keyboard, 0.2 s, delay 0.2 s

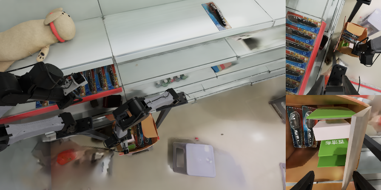R -140 1000 97, -8 99 7, -96 -6 -28, 65. L -284 545 219, 35 90 25, 58 0 -81, 30. Camera 816, 0 92 39, 100 0 0

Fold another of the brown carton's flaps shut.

R> d1 f14 w3 i1 l2 L> x1
